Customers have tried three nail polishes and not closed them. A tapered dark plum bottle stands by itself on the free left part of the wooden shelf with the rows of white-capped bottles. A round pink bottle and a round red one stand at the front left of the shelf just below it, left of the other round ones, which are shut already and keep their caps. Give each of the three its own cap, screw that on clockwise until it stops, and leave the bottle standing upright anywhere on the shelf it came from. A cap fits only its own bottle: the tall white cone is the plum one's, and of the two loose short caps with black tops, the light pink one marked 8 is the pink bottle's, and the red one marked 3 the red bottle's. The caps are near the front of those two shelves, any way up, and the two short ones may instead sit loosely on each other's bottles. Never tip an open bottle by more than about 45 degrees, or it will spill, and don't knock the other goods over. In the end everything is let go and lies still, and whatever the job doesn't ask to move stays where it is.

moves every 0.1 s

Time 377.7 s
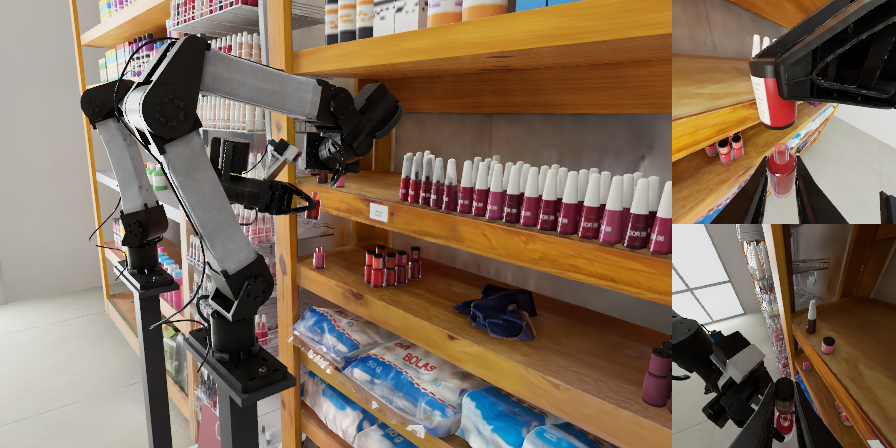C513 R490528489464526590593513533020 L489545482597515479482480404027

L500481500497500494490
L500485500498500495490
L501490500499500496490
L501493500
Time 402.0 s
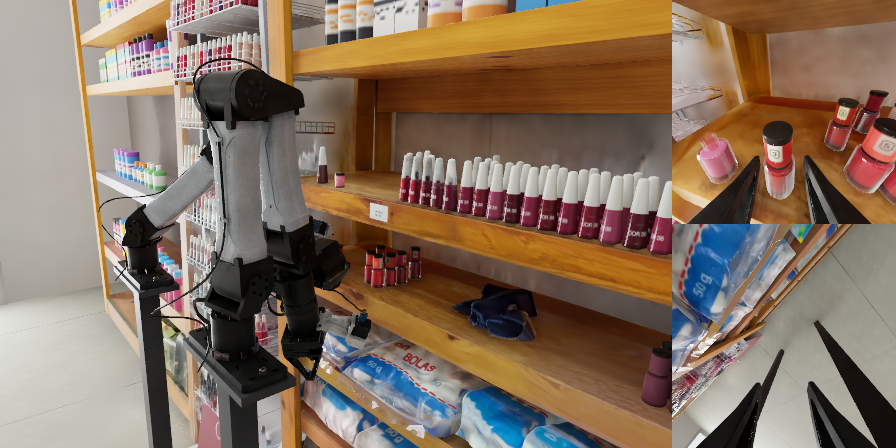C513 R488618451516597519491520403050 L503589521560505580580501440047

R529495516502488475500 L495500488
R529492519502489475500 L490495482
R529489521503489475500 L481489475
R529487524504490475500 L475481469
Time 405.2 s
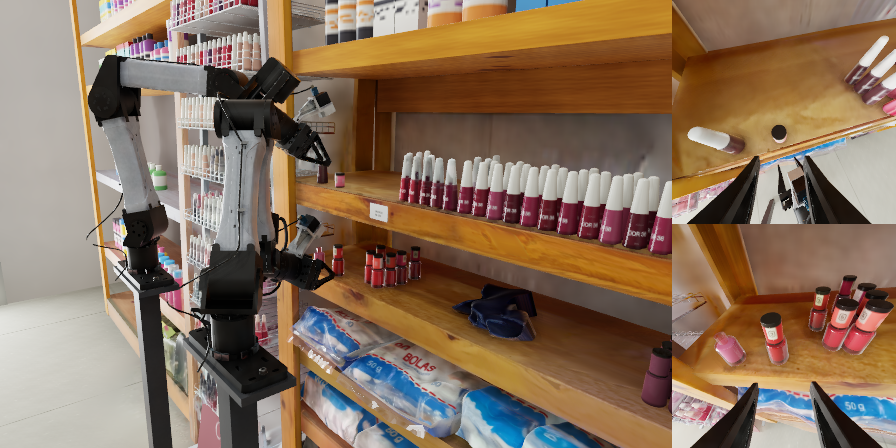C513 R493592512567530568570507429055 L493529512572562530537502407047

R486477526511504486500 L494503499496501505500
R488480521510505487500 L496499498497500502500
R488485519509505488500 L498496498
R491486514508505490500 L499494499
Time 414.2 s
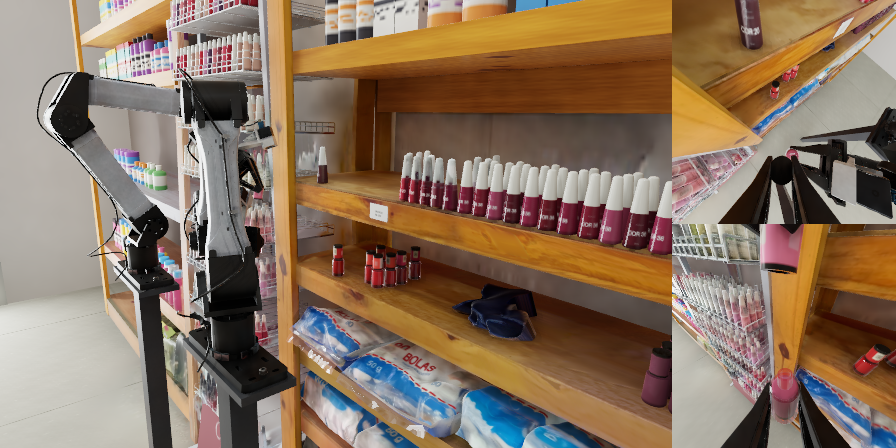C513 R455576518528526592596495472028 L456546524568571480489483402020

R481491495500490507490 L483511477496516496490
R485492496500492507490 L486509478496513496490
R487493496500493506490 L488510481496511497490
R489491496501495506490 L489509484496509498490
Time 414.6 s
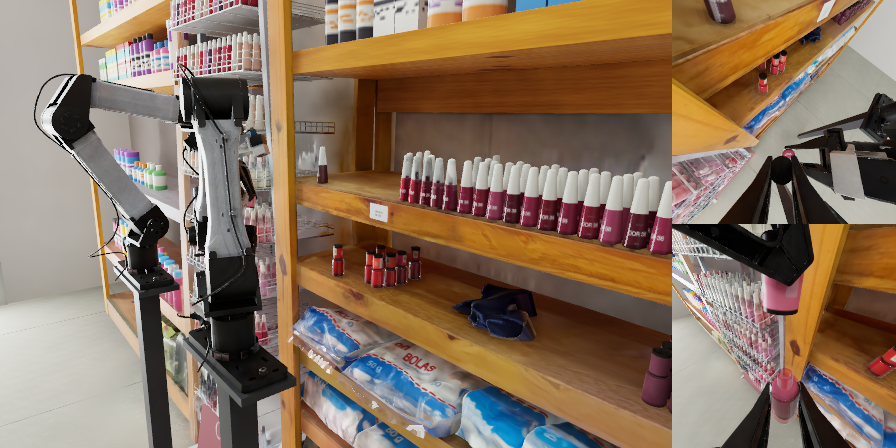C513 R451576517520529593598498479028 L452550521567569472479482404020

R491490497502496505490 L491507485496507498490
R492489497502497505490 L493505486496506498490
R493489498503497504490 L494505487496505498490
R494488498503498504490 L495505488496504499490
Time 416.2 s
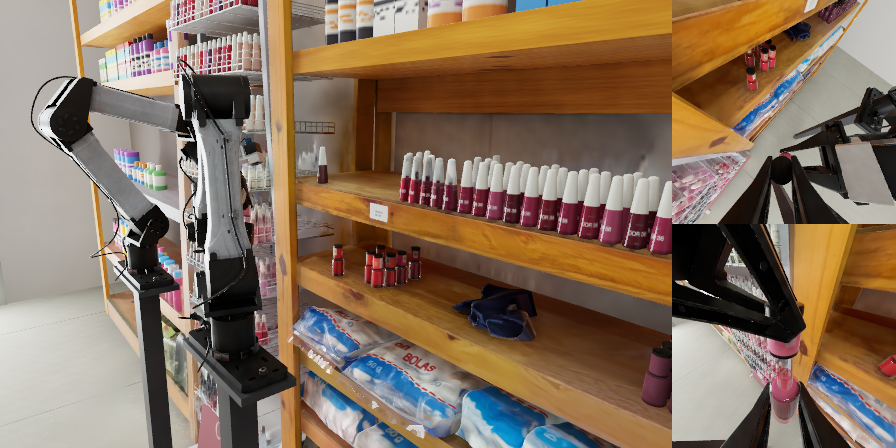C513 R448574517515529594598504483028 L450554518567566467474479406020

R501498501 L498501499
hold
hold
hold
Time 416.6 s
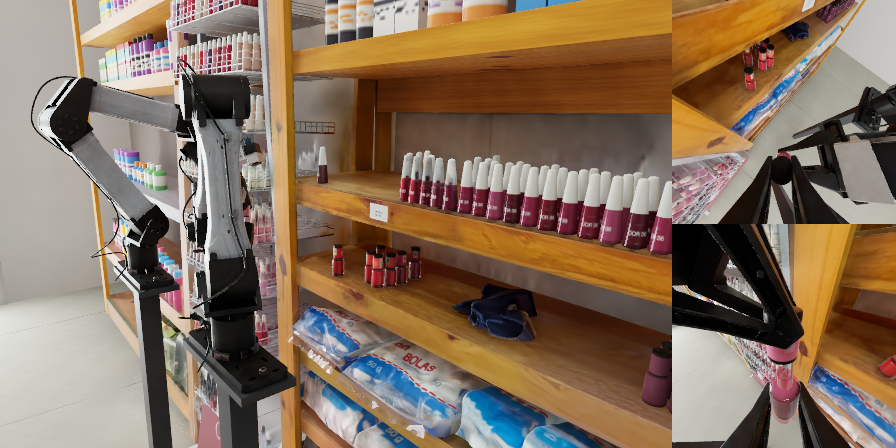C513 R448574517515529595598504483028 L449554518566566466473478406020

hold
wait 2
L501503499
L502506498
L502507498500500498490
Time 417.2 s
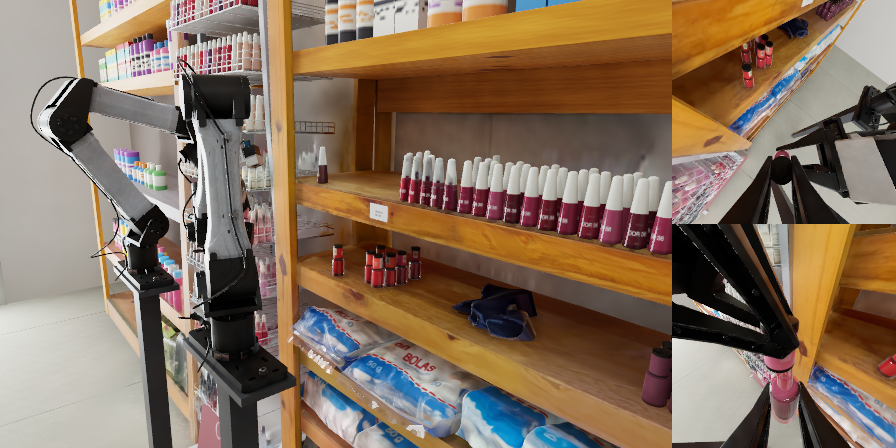C513 R449574517516528595598504483028 L449556517566567465473477406020

L504505500
L504503502501499497490
L505503502
L504502502
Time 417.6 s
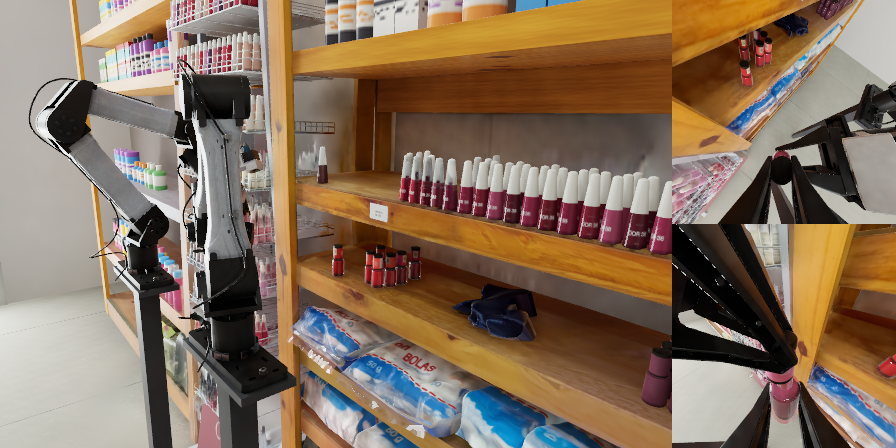C513 R449574517516529595598504483028 L449558516566566465473477406020

L504500502
L504498502
L504498502
L503498502
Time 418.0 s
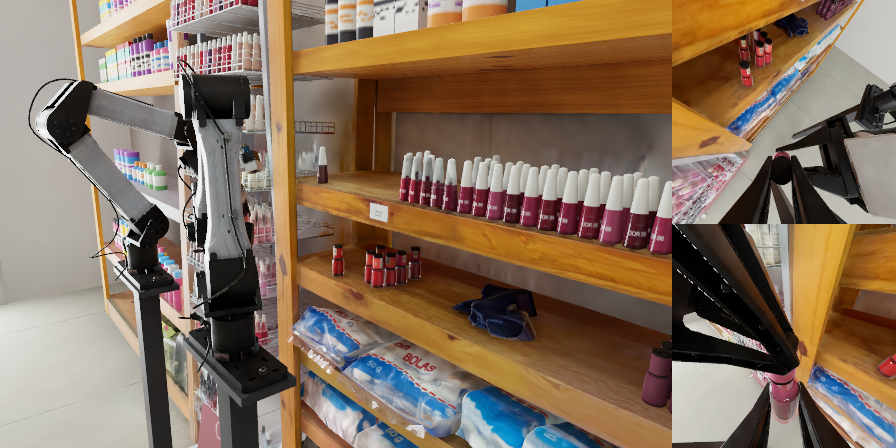C513 R449574517516529595598504483028 L449559516567566465473478406020

L503498502
L503498502
L502499501
hold
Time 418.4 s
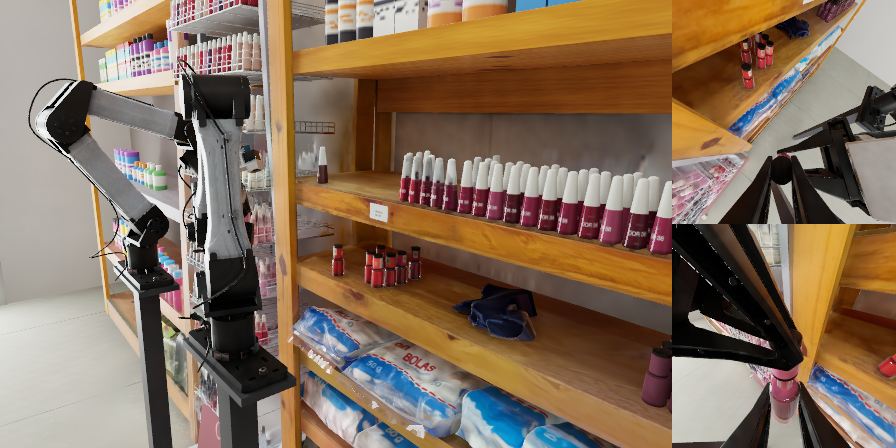C513 R449574517516529595598504483028 L450558517568565466473478406020

hold
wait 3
L499504501
L498507502500499501490
L497507502
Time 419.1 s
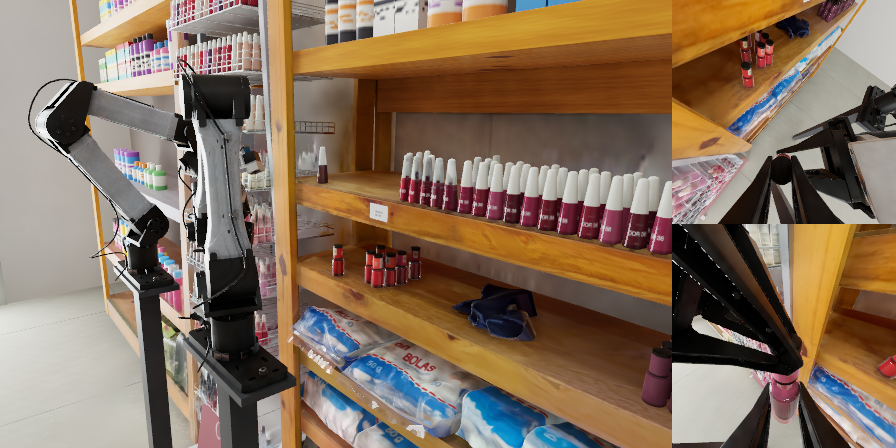C513 R448574517516528595598504483028 L449559516567565465473477406020

L498507501
L499508500
L499507500
L500506500
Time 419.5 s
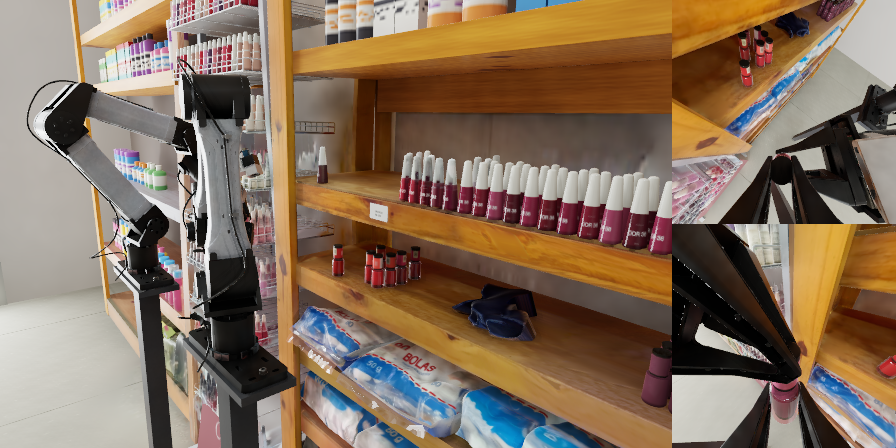C513 R449574517516529594598503483028 L449561516568565465473478406020

L499507501
L499507501
R499498500 L499506501
R499497500 L499505501
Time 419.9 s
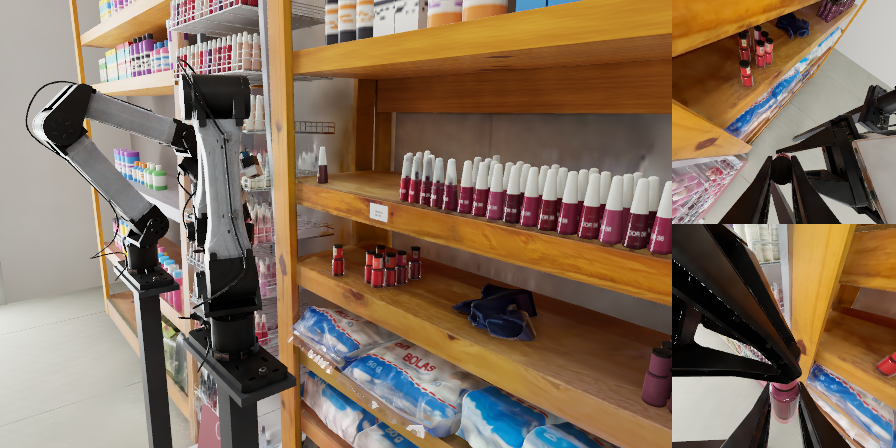C513 R449575517516530594598503482027 L449561516569564466473478406020

R499497501 L499505501
R499497501 L498505501
R499497501 L498505502
R498497501 L498505501
R498497501 L498504501
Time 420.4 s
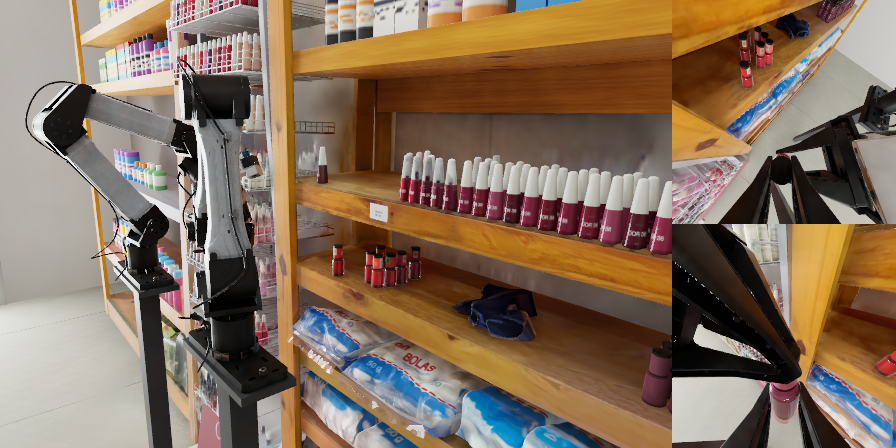C513 R449575517517530594598503482027 L449561516569564466473479406020

R498497501 L498504501
R499498501 L498504501
R499498501 L498503501
R499498500 L498503501
R499498500 L498503501
R500497500 L498503501
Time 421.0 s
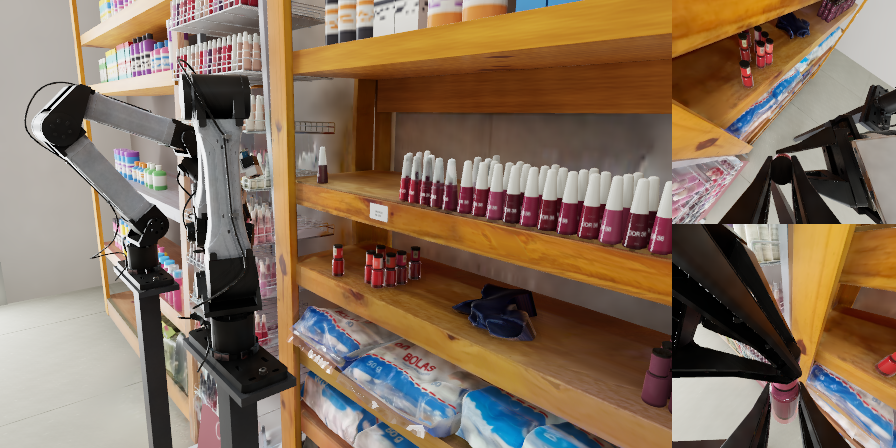C513 R449575516516530594598503482027 L449561516569564466473479406020

R500497501 L499502501
R500497501
R500497501
R500497501 L499501501500500501517
R500497501 L499500501500500501517
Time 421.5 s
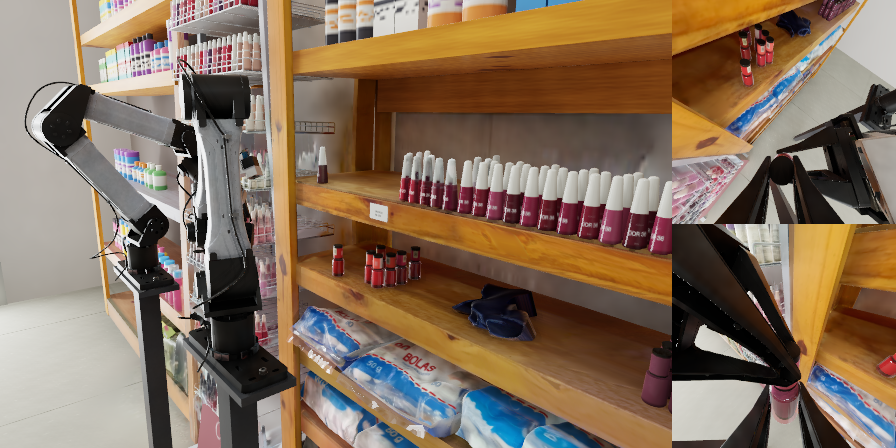C513 R448573517515527595598505483027 L449563516568566467475479406029

L500499501500501500513
R501510497495500498490 L503492499500502497500
R502511497495500498490 L503491498500502497500
R502510497495500498490 L503491497499502497500
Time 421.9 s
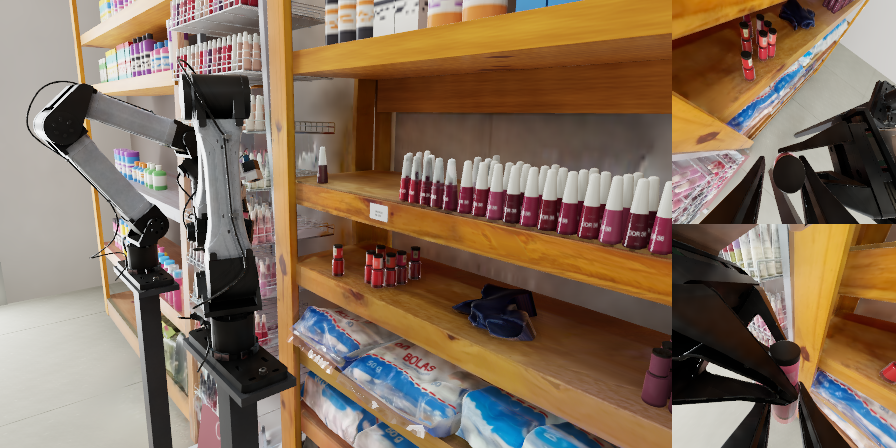C513 R448571518514525596598506484027 L448564516566567468475479405036

R502510497495500498490 L500487500499502497500
R501509497495500498490 L498483502499502496500
R501508498496500498490 L494473504499502495500
R501505498497500499490 L492463507500502494500
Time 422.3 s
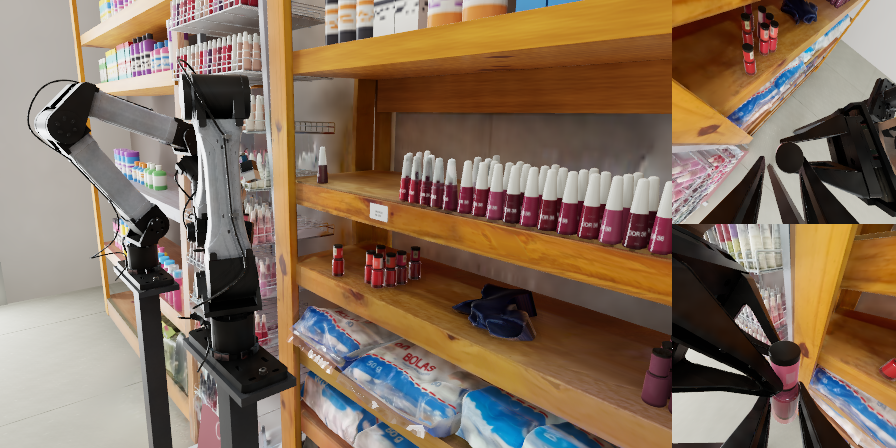C513 R448573517515528595599504484027 L446563518565570469477478405036

R501502499499501499490 L494462505500503493500
L496466500498504493500
R504497500501504497490 L500474493494503495500
R507495499503507494490 L504478491491500497500
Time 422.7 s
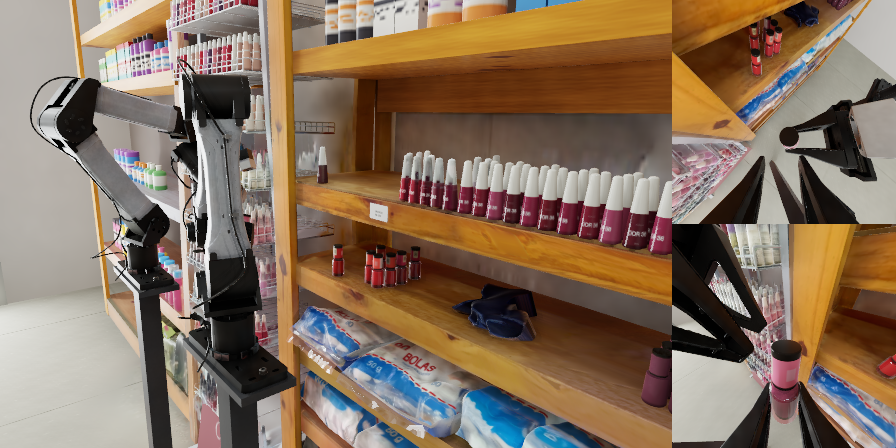C513 R449574517517528594598503482027 L443558521564571469478478405036

R511492497505512489490 L508478491487495500500
R512489496506516486490 L510477491484491502500
R516488493507520484490 L511477492481487505500
R519487490507523484490 L511478492480485507500
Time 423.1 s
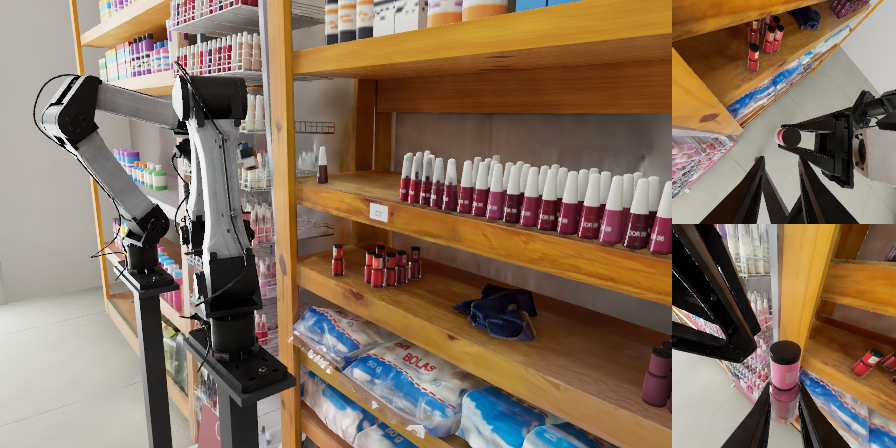C513 R452571515532521592595491470027 L444556518561571465488464407036

R521486485507525484490 L510479493480484509500
R521485481507527485490 L510480494480483510500
R520487476506528486490 L510480494481482510500
R519489472505529487490 L509481494481482511500
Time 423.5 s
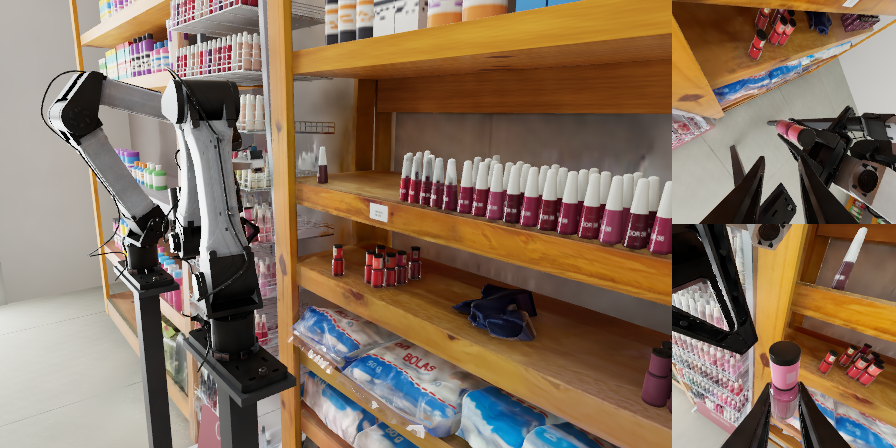C513 R456567510554509584583479449027 L446554517556573461509447415036

R517492469503528489490 L509481493482481511500
R516494468502527491490 L510481494482481512500
R513497474501522494490 L510482493483481512500
R510500480500517495490 L510482494483480512500
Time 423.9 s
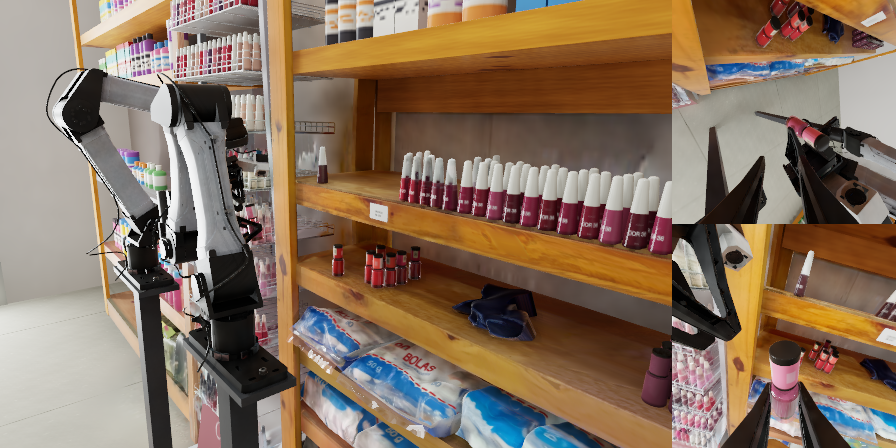C513 R459564503572501570568474431027 L447552515551575458532439428036

R507502487499511497490 L509482494483480512500
R504504492499506498490 L509482494484480513500
R501504495499503498490 L509482493484480513500
R499504497 L509482492485480513500
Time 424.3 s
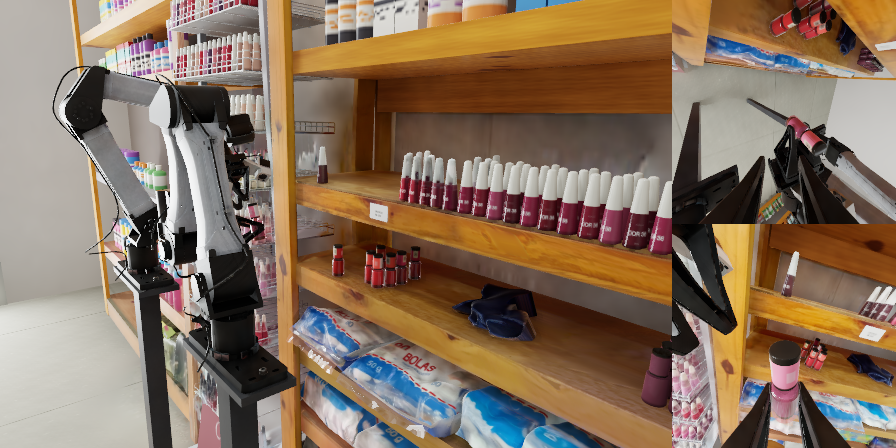C513 R461563500576500565562474426027 L449551513546578457554437444036

R499506498 L509482492485479514500
R499506498 L509483492485479514500
R499505499 L509483493486478514500
R499503499 L508483492486478514500
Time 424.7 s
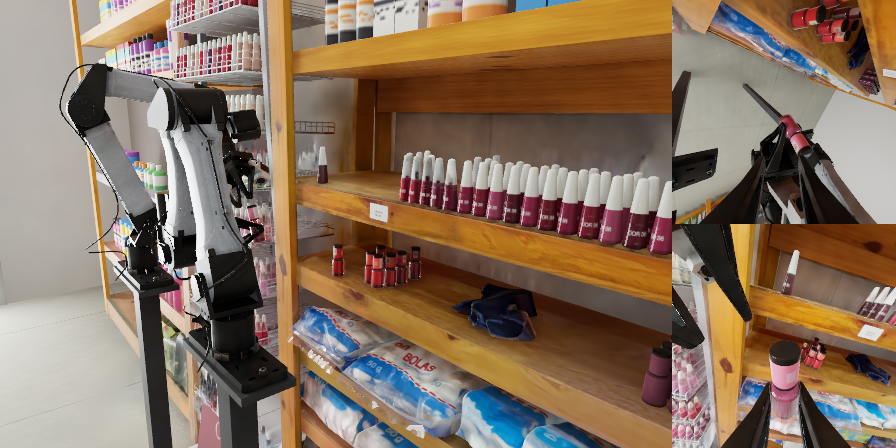C513 R461564500577500564562472426027 L450549511540580455573443464036

R500502500 L508483492487478514500
L508483492487478515500
L508484491487477515500
L508484491488477515500
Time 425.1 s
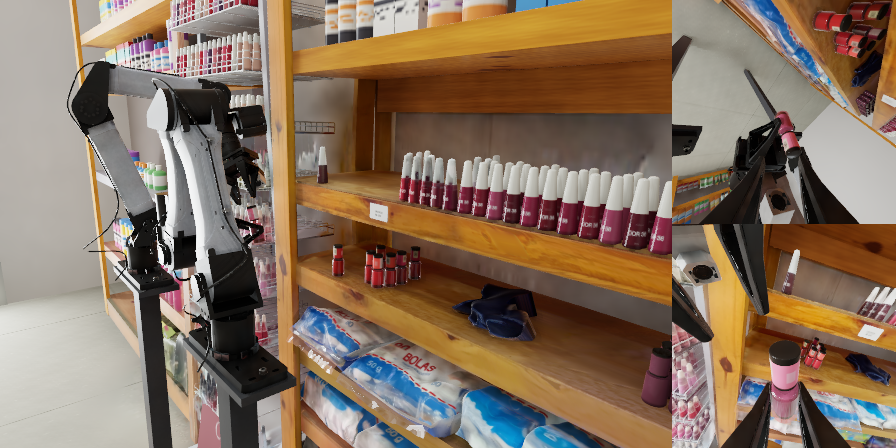C513 R461565500577500564562472426027 L452548509535582455588454485036

L507485490488477515500
L507485491489477515500
L506486493491482510500
L506486493492482510500
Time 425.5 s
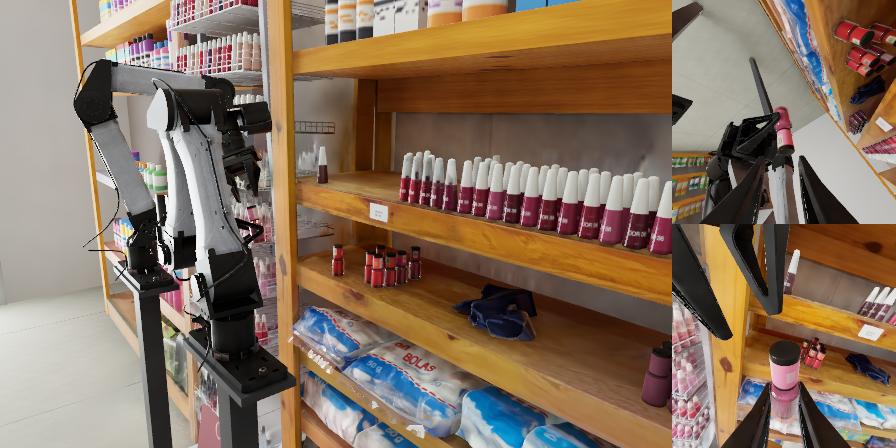C513 R461565500577500564562472426027 L453547507531584455595468505036

L506486492492482511500
L506486493493485509500
L505487493493485508500
L504487493493485508500
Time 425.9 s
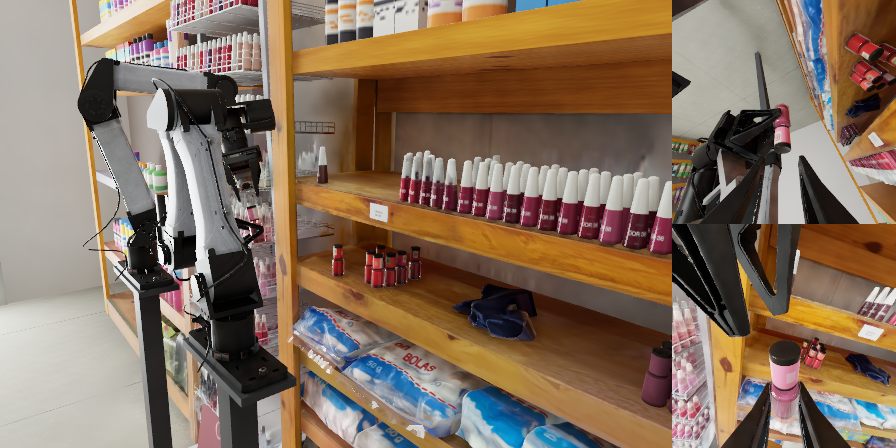C513 R461565500577500564562472426027 L454546506528585455596479520036

L504487493494488506500
L504487495495491504500
L504488496496494501500
L503489496497497500500
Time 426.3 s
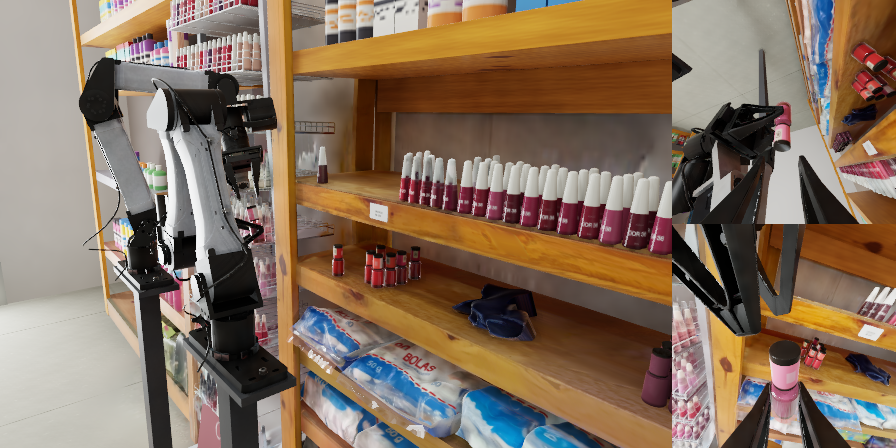C513 R461565500577500564562472426027 L454546505526586456595485528036

L503489496497498499500
L503488496497499498500
L503490497497499498500
L502494496
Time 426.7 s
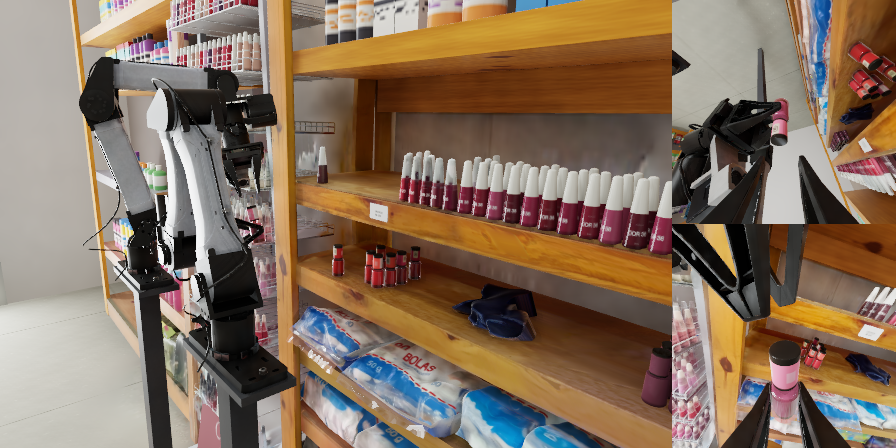C513 R461565500577500564562472426027 L455544505528585455594485529036

L501496497
L500498498
L500498499
hold
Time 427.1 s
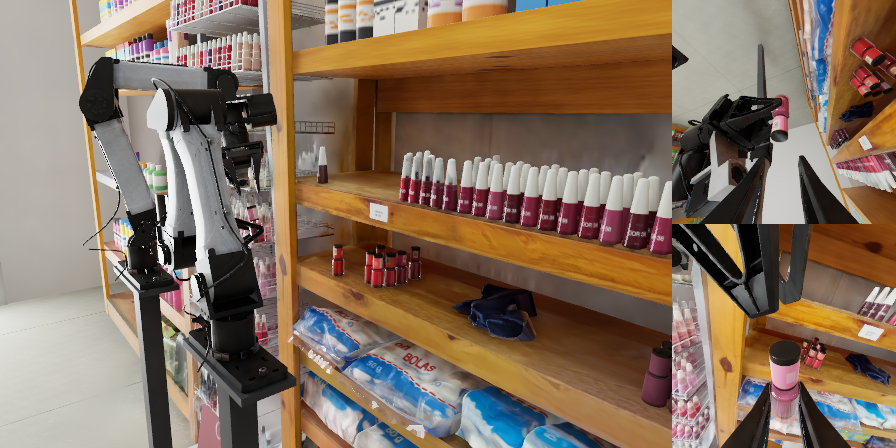C513 R461565500577500564562472426027 L454543504528584454594485529036

hold
hold
hold
R500500500498494501490 L500503499502507498500
R500500500497488502490 L500507498504512496500
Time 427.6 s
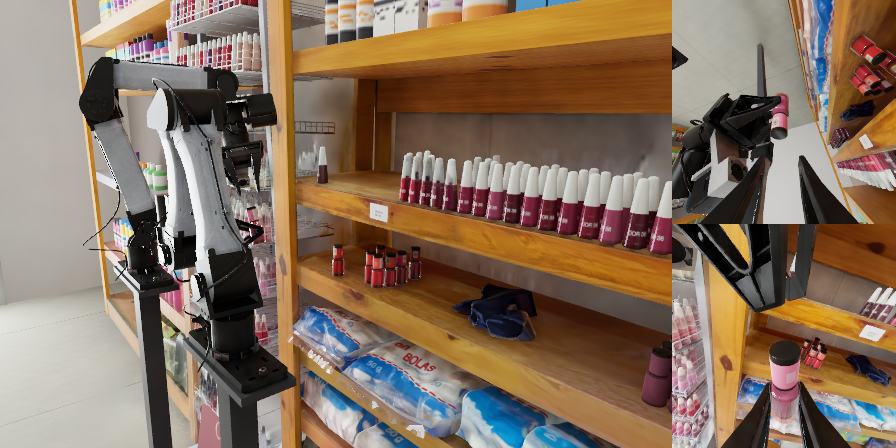C513 R461566500575501566563469429027 L455543504528584453595484527036

R499499500496483504490 L499510497505517495500
R498496502498480506490 L499513496505520494500
R498498503499485505490 L500517496504515496500
R497500503500491503490 L500519496503510498500
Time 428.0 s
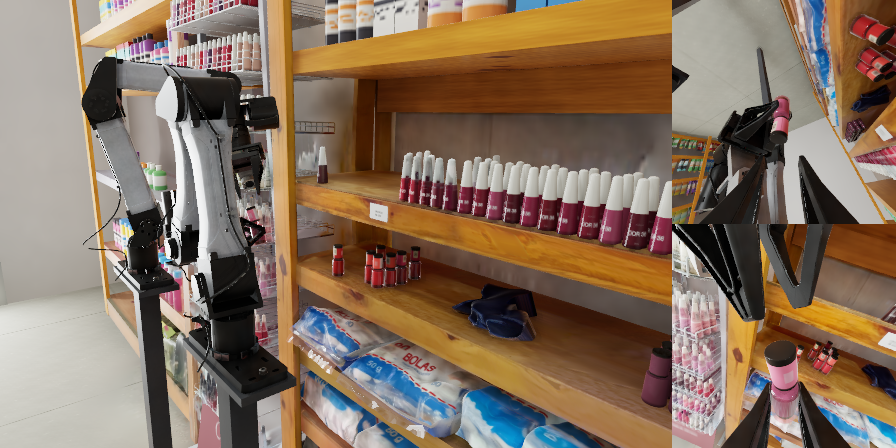C513 R461566499563506577575468441027 L455545502525584452597479512036

R496499504501495503490 L501517497502505499500
R498497502502498503490 L502515498501503499500
R499496501502499502490 L503514499
R500495501503500502490 L503515498
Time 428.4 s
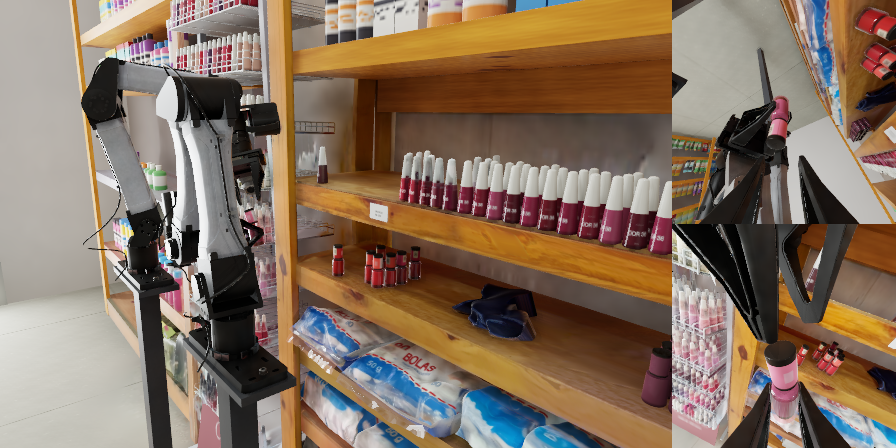C513 R460567500561507579577468444027 L455547502524584452597478510036

R501494500503500502490 L502513498
R501494500503500502490 L502513498
R501495500503500502490 L502513499
R501496500 L502511499
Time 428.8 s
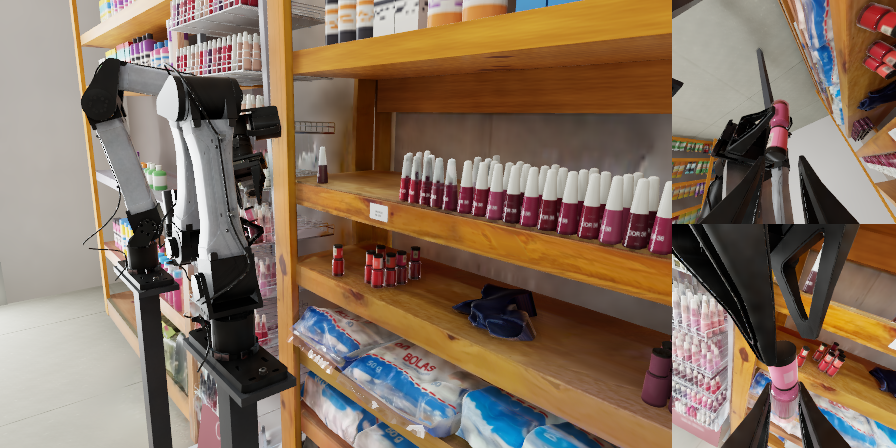C513 R460565500560507580577470444027 L456550501524584452597477508036

L501510500
L501508500
L500508500
L499508500
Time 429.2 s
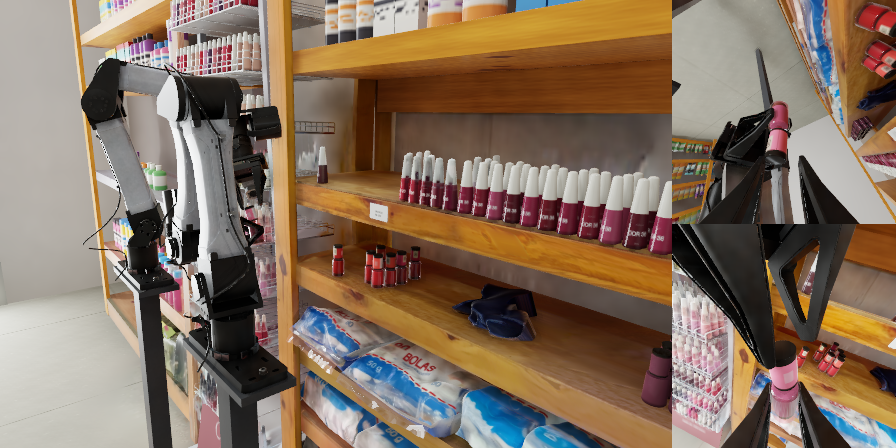C513 R460565500560506580577471444027 L456550501525584452597476508036

L499508500
L499507500
L500505500
L500503501
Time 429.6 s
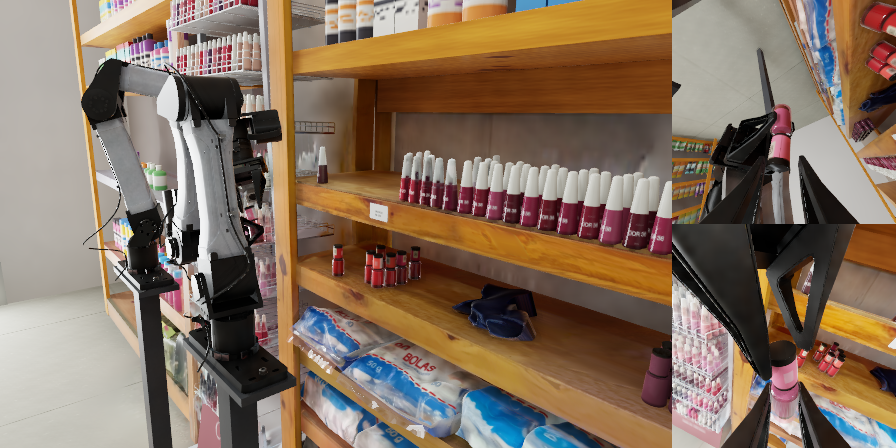C513 R460565500560506580577471444027 L456552501524584451597477508036

L500501501
hold
hold
L500500501501500500472
